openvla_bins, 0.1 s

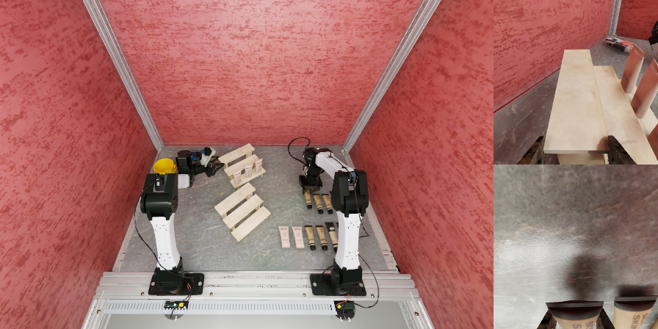R 305 140 1004, -3 74 67, 100 3 1, 32. L -136 -16 1008, 81 -29 51, 55 66 -52, 51. Camera 894, 1 -63 -78

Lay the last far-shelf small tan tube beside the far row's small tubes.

128 128 128 128 128 128 61 128 128 128 128 128 128 117
